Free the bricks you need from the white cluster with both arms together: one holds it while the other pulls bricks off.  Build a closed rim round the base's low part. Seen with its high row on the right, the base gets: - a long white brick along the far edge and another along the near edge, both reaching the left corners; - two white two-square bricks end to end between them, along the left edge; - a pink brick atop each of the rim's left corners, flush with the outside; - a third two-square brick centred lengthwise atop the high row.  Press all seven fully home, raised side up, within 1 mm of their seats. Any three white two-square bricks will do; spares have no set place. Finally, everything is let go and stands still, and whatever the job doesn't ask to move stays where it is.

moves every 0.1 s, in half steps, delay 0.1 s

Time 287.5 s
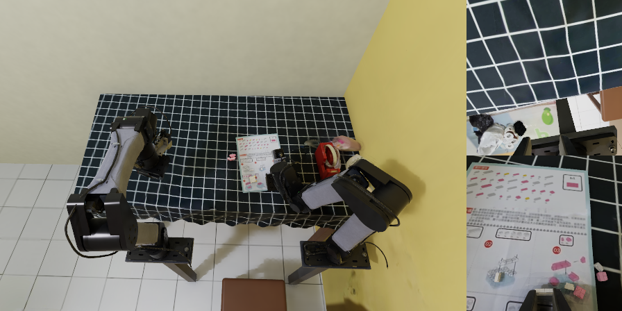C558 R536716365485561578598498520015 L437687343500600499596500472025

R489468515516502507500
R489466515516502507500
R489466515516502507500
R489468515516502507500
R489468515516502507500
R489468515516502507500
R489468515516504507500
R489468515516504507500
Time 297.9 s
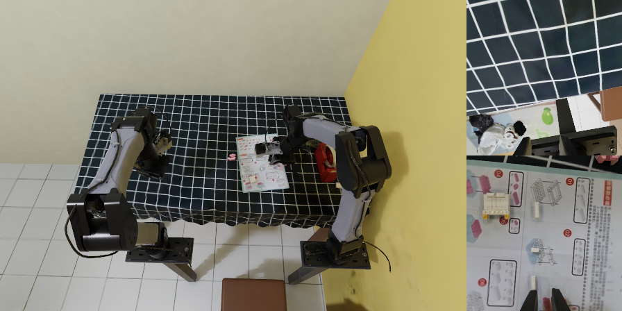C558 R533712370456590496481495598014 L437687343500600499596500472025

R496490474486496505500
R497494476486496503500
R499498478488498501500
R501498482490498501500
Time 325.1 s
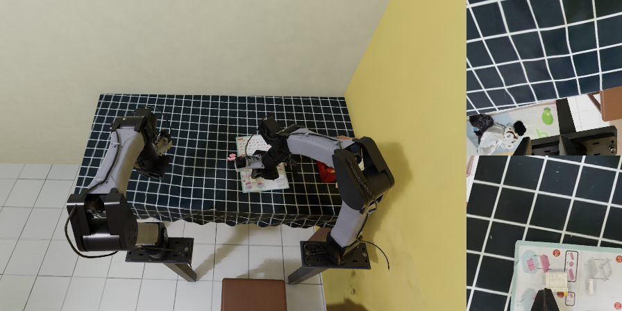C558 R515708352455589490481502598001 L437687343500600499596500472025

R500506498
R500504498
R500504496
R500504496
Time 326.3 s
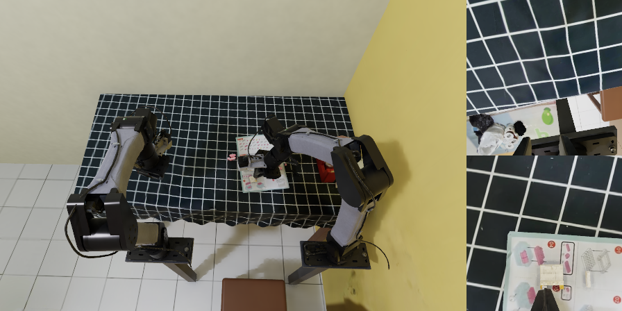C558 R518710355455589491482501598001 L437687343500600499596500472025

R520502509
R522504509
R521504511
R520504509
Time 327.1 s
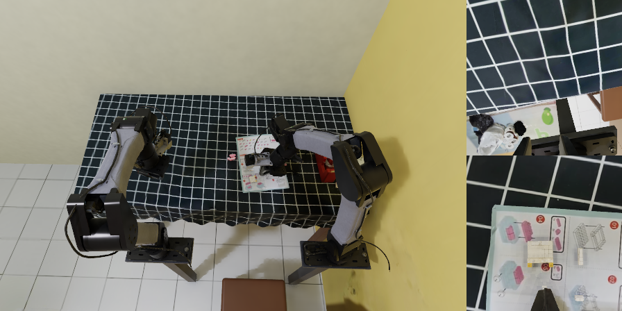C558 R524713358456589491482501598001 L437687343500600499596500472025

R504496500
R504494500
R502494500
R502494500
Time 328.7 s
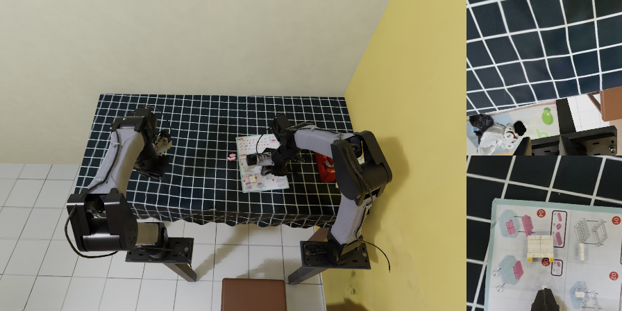C558 R525713358456589490481502598001 L437687343500600499596500472025

R498494502
R498494502
R498494502
R498496502
R498494504
R498494504
R498496504
R498496502
R500498504
R500502504
R500506504
R502508504
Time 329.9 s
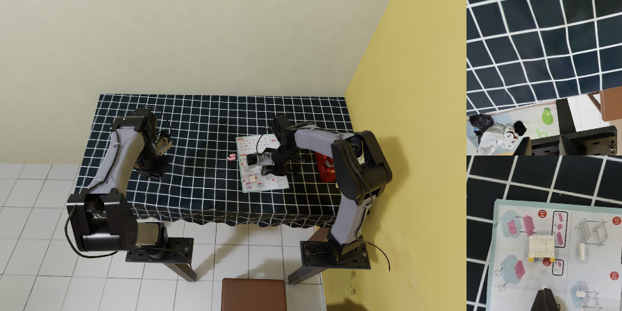C558 R525713358455589489481502598001 L437687343500600499596500472025

R502508504
R502508506
R500508504
R498510504
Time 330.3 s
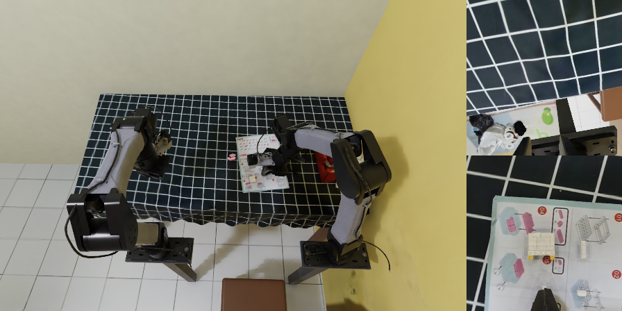C558 R525714358456589489481503598001 L437687343500600499596500472025

R498508504
R498508504
R496508504
R496506504
R496506504
R496506504
R498506504
R496506504
R498506502
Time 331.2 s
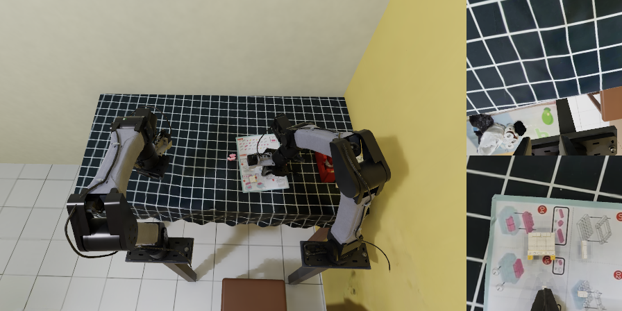C558 R525715358456589489481503598001 L437687343500600499596500472025

R498508502
R498508500
R498506500
R500506500
R500506500
R500506500
R500506500
R500506500
R500506498
R500506498
R500504498
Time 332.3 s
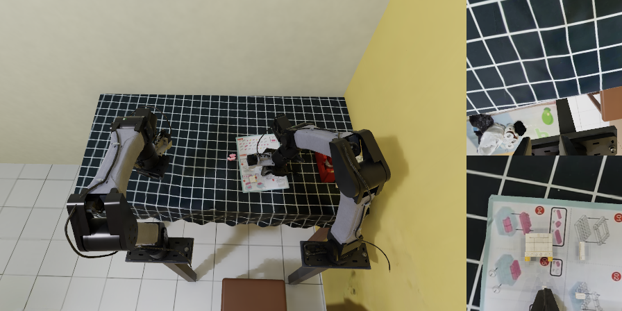C558 R525715359455589489480502598001 L437687343500600499596500472025

hold
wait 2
R500504498
R500506500
R500506500
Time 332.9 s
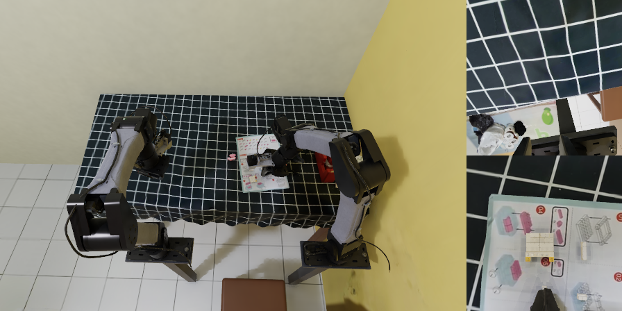C558 R525716358455589489480502598001 L437687343500600499596500472025

R500506502
R500504502
hold
R498502502
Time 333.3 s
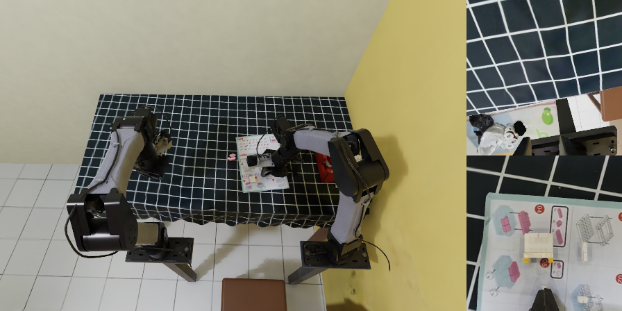C558 R525716359455589489481502598001 L437687343500600499596500472025

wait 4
R500500500500500500508
R500500500500500500508
R500500500500500500505
hold
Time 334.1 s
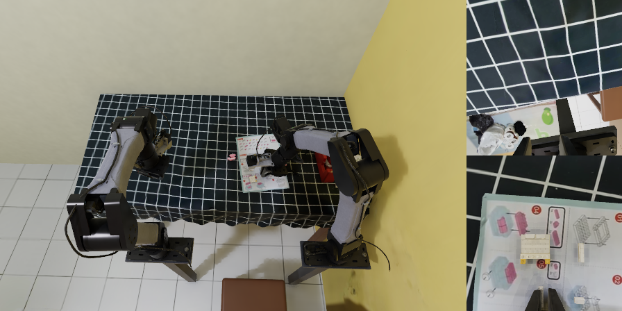C558 R525717359455589490480501598008 L437687343500600499596500472025

hold
hold
R500502498
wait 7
R502490498
R502478498
R502462496500500500505
R504446494500500500505
R504444496
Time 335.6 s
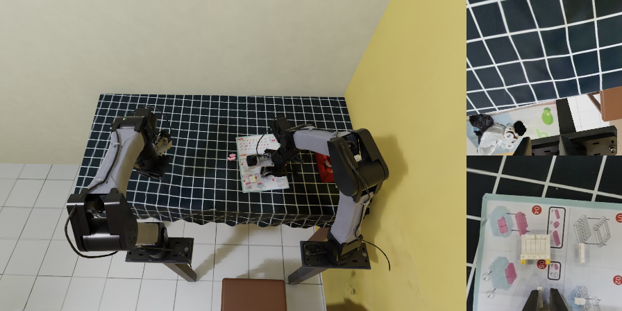C558 R525717359455589489480502598012 L437687343500600499596500472025

R500442502
R497452510506500502500
R497464512508500502500
R497466512508500502500
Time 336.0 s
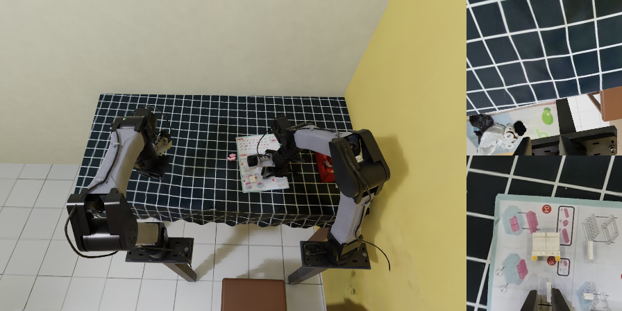C558 R525715357456589487480505598013 L437687343500600499596500472025

R497466512508500502500
R497466512508500502500
R497466512508500502500
R497466512508500502500
R497472510506500502500
R500484506
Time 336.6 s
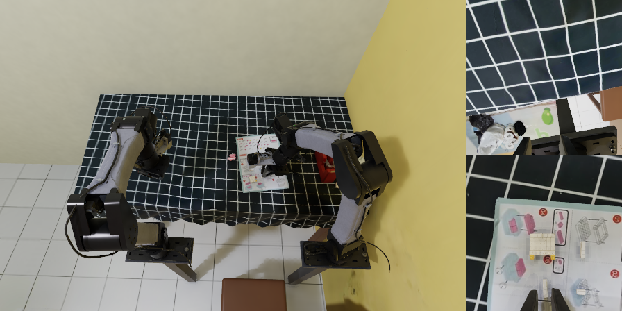C558 R525712358455589489480502598013 L437687343500600499596500472025

R502496500
hold
hold
hold
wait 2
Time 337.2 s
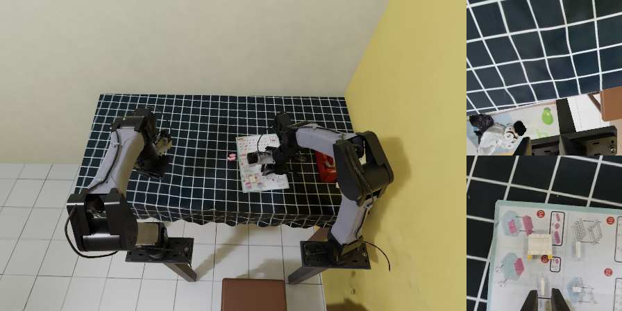C558 R525711358455588490480502598013 L437687343500600499596500472025

hold
hold
hold
hold
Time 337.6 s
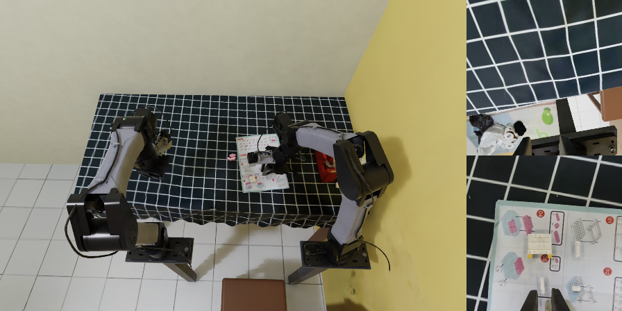C558 R525711359455588489480502598013 L437687343500600499596500472025

hold
R500504500
R500510498500498500500
R500514496
R500518494500496500500
R500522494
R500526492500494500500
R500528492
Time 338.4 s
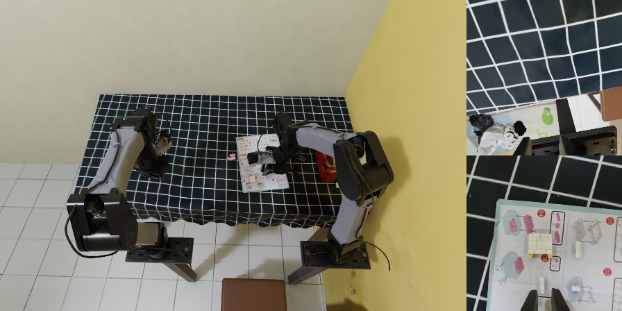C558 R525711359455588489479501598013 L437687343500600499596500472025

R500530492
R500532492
R500532492
R501532490
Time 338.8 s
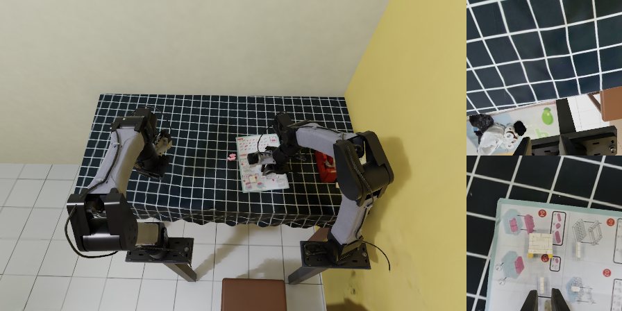C558 R525711359455588489477500597013 L437687343500600499596500472025

R503532490
R503532490
R503532490
R501532490
R501532490
R501528490
R500526492
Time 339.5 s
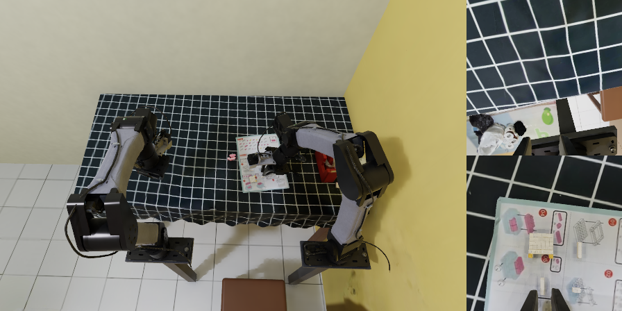C558 R525712358455588490477500597013 L437687343500600499596500472025

R501526490494500498500
R500526492494500498500
R500526492
R500526492
R500524494
R500524494
R500524494
R500524494
R500524494
R500522494
R500518494
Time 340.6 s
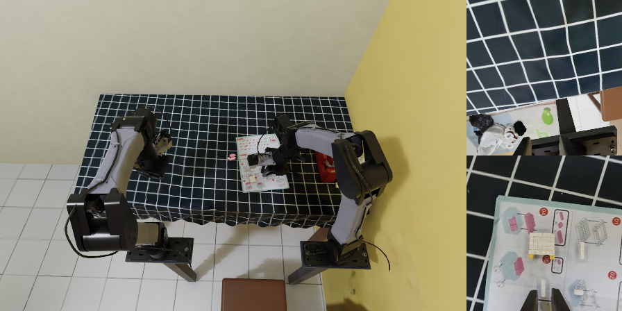C558 R525713358455589489477500597013 L437687343500600499596500472025

R500518494
R500516492
R500516492
R500514492
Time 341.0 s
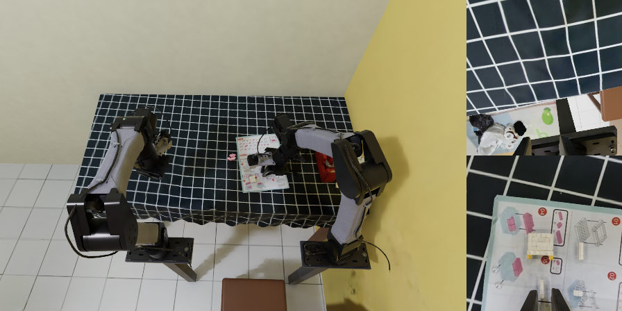C558 R525714358455589489477500597013 L437687343500600499596500472025

R500512494
R500510494
R500512494
R500514496
R500516496
R500518494498502500500
R500518494
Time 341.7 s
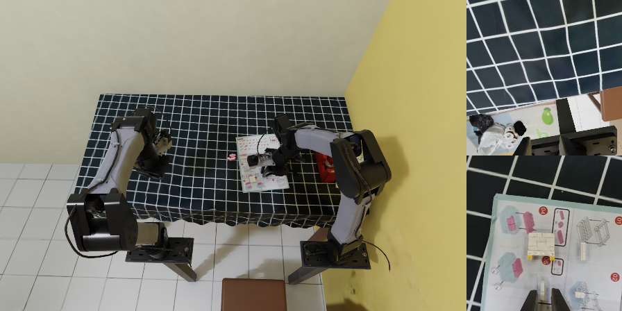C558 R525714358455589489477500597013 L437687343500600499596500472025

R498516496
R498512498
R498512498
R498512496
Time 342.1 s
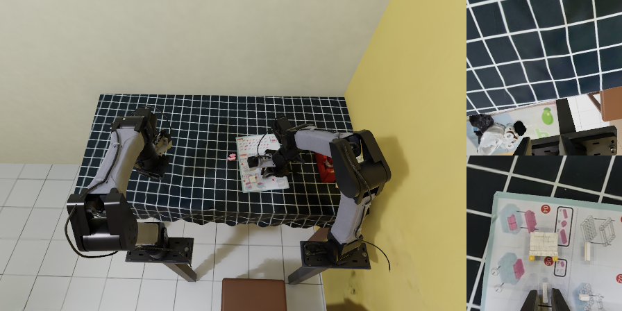C558 R525716358455589489477500597013 L437687343500600499596500472025

R500512496
R500512494
R500510494
R500510494
R500510494
R500510494
R500510494
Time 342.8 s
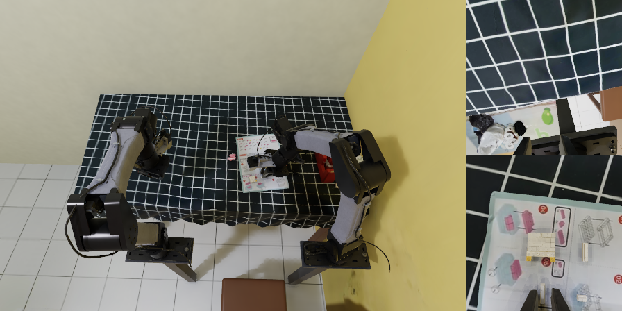C558 R525716358455588490477500597013 L437687343500600499596500472025

R500508496
R498506498
hold
hold
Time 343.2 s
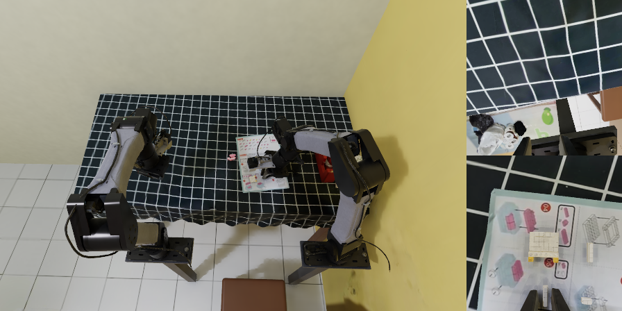C558 R525717358455589489477501597013 L437687343500600499596500472025

hold
hold
R500454498
R500410498
R500418498
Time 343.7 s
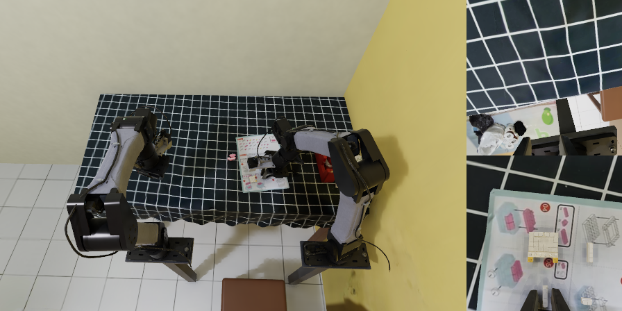C558 R525717358455589488477502597013 L437687343500600499596500472025

R498432502
R500464496
R502484492
R502490494
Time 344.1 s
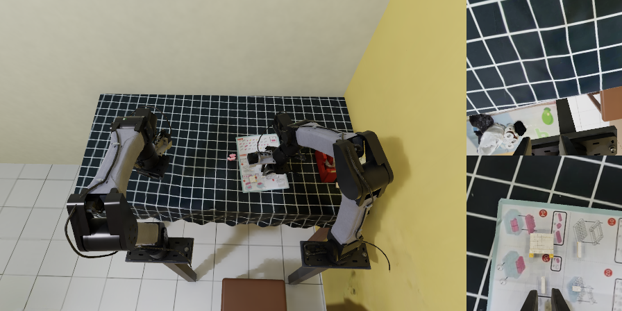C558 R525711358455589489478501597013 L437687343500600499596500472025

R502494492
R502494492
R500492496
R500488502
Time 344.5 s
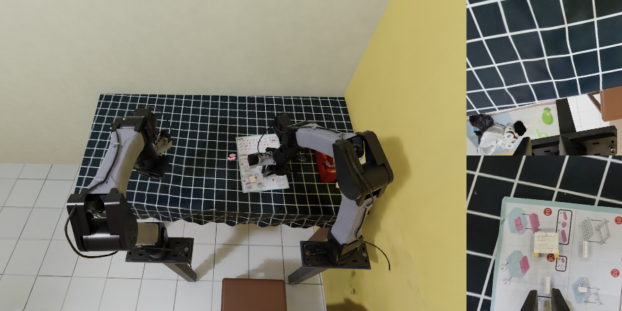C558 R526712357455589488478503597013 L437687343500600499596500472025

R498486502
R498486502
R498486502
R500488502
R500486502
R500488502
R498488502
R498488502
R498488502
R500486502
R498488502
R498488502
R498488502
R500488502
R500488502
R500488502
R500488502
R498488502
R498488502
R498490500
R500494500
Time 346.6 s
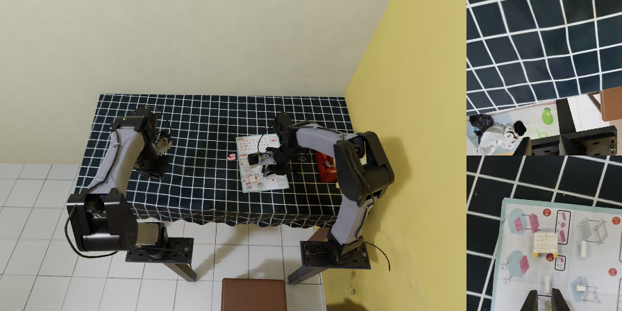C558 R525711357455589488478502598013 L437687343500600499596500472025

R500494500
R500494500
R500500500
R498506500
R498512500
R498514502
R498516502
R498518502
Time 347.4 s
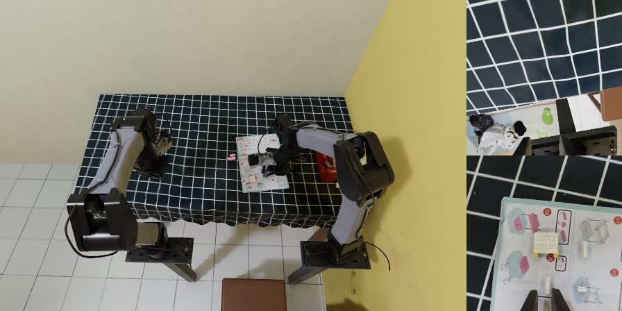C558 R526712357455589489478501598013 L437687343500600499596500472025

R498520502
R498520502
R498520500
R500522498
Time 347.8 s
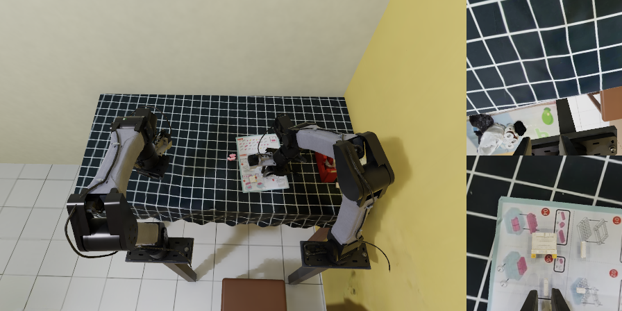C558 R525713358454588490478500598013 L437687343500600499596500472025

R500520496
R500520498
R500520496
R500520496
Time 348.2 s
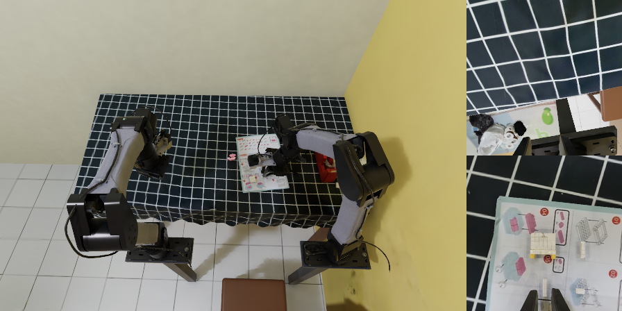C558 R525713358454588490478499598013 L437687343500600499596500472025

R500520496494502498500
R500518496494502498500
R500518496494500498500
R500518496
R500518496
R500518498
R500518498
R500516498
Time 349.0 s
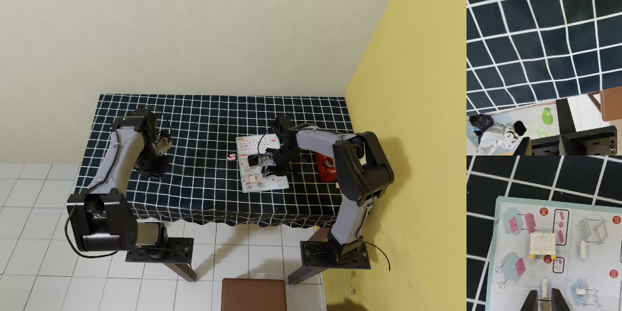C558 R525713358454588490479500598013 L437687343500600499596500472025

R500514498
R500514498
R500514498
R500514498
R500514498
R500512498
R500508498
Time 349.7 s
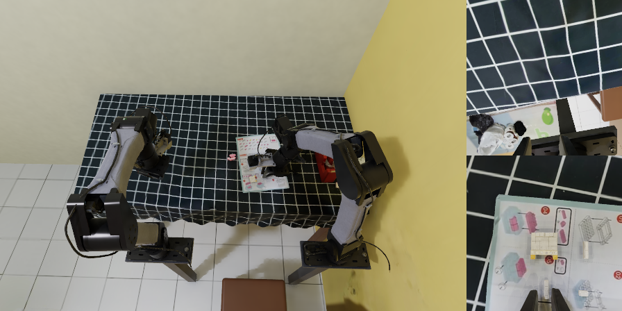C558 R525714358455588489479501598013 L437687343500600499596500472025

R500508498
R500506500
R500506500
R500506500
R498506500
R498504500
R498508500
R498510500
R498512500
R498512498
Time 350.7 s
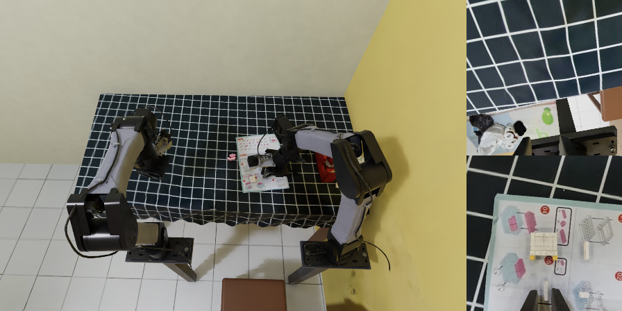C558 R525715358455589489479501598013 L437687343500600499596500472025

R498512498
R498512496
R498514496
R498514494
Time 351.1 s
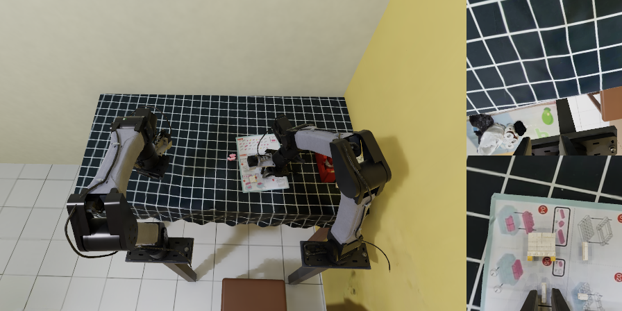C558 R525715358455588489479501598013 L437687343500600499596500472025

R500512496
R500510494
R498508494
R498508494
R500508496
R500508494
R500508494
R500508494
R498508496
R498508496
R498506496
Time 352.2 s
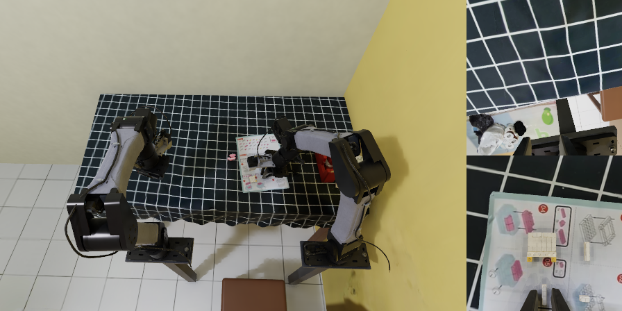C558 R525716358455588489479501598013 L437687343500600499596500472025

R498504496
R498504496
R498504496
R498504496
R498504496
R498502498
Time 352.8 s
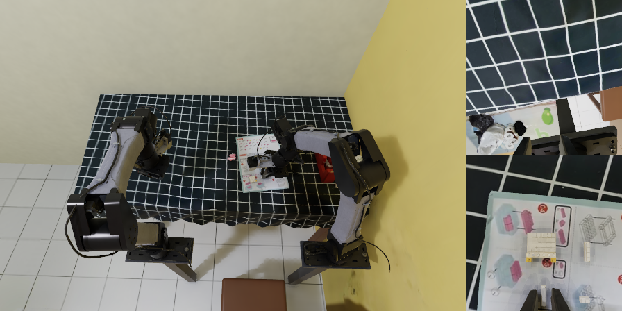C558 R525717358455588489479501598013 L437687343500600499596500472025

R500502498
hold
hold
hold
R500500500500500500492
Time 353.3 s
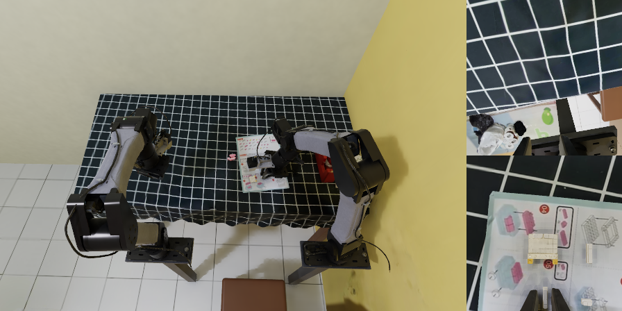C558 R525717358455589489479502598013 L437687343500600499596500472025

R500498500500500500492
hold
hold
hold
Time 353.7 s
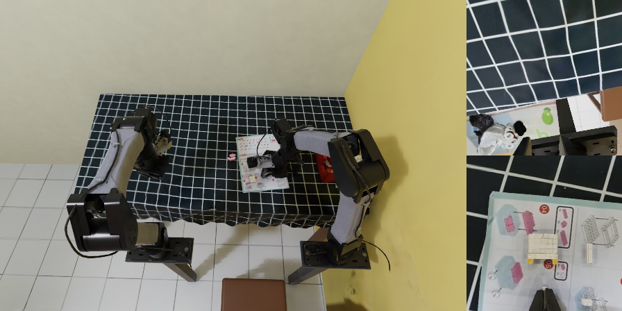C558 R525717358455589489479502598003 L437687343500600499596500472025

hold
R500498500500500500506
R500498500500500500506
hold
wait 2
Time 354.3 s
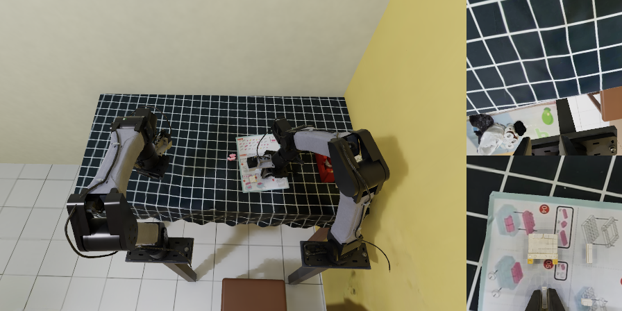C558 R525717358455589489479502598007 L437687343500600499596500472025

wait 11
R500462500
R500428500
R482424493502502500500
R469430488504504502500
R463450478502506502500
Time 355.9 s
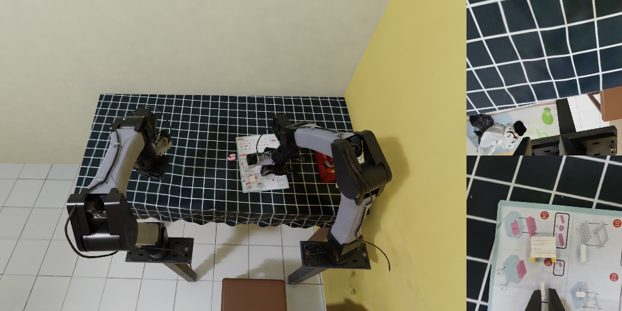C558 R524711357455588488478502598007 L437687343500600499596500472025

R477470487500506500500
R484482495502508500500
R486488499504508500500
R484490497504506500500
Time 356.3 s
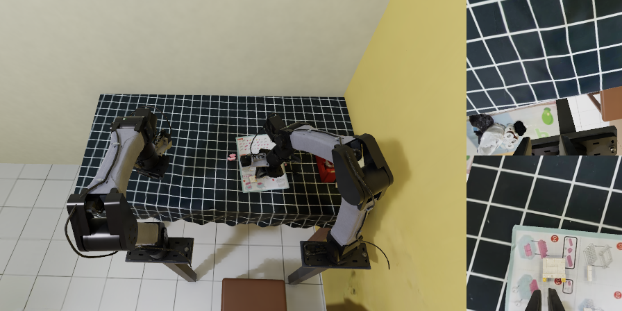C558 R519709354455588487479504598007 L437687343500600499596500472025

R484494499506504502500
R488496503508506502500
R490500503508506502500
R488500503508506502500
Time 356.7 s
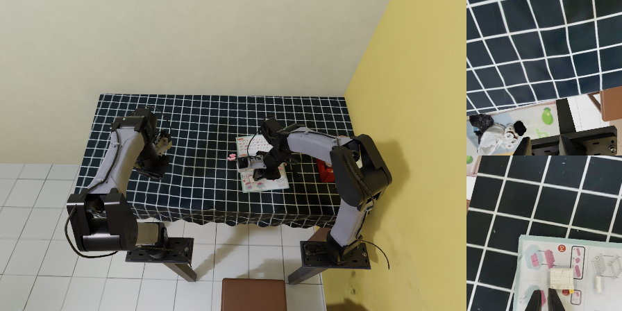C558 R517710351455588485480506598007 L437687343500600499596500472025

R488496507510504503500
R491492512510504503500
R495492514510504503500
R499492514510504501500
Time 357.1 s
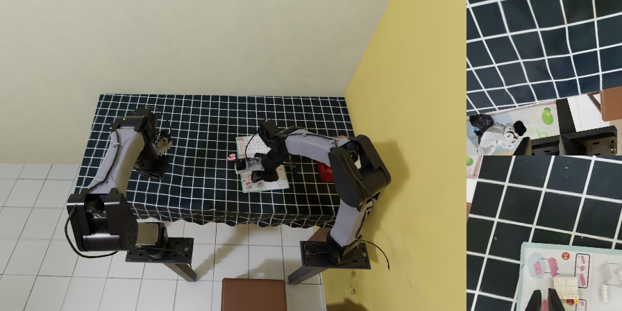C558 R515710350455588486481506598007 L437687343500600499596500472025

R499492512510502501500
R499492512510502501500
R501492512510502501500
R501492512510502501500
R501492512510502501500
R501492512510502501500
R501492512510502501500
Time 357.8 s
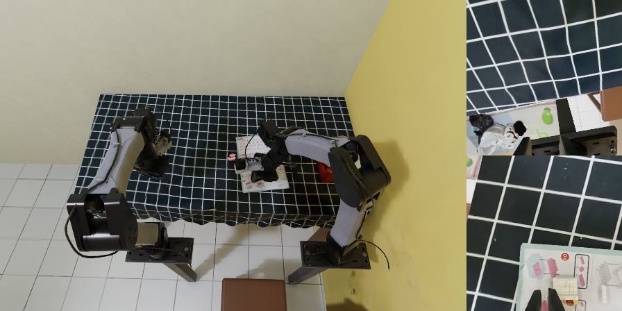C558 R515710350455588486481506598007 L437687343500600499596500472025

R501492512510502501500
R501494510508502500500
R502496508
R502500506
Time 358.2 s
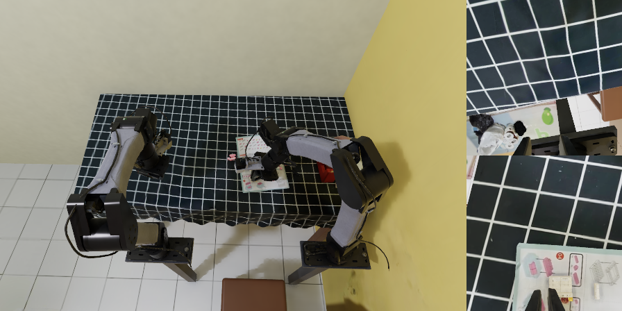C558 R515709351454588489482503598007 L437687343500600499596500472025

R502500504
R502500504
R502500504
R502500504
R502500504
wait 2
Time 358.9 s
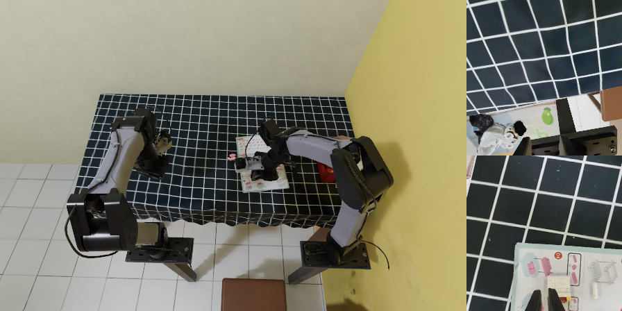C558 R515709352454588490482502598007 L437687343500600499596500472025

hold
hold
hold
R518496507500498500506
R531494514500496500506
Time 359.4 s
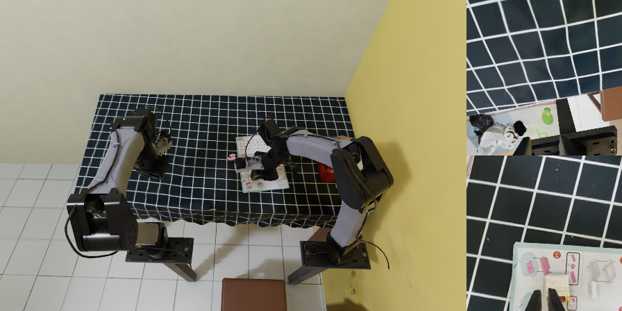C558 R515709352454588490482502598009 L437687343500600499596500472025

R539494516500494498500
R533492514500494500500
R528496508498492500500
R522496505496490500500
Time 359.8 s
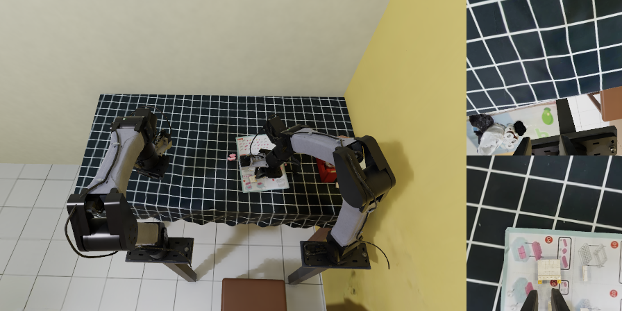C558 R519710355454589492482500598013 L437687343500600499596500472025

R522498505496492500500
R522500507496492500500
R518500507496492500500
R518502507496492500500
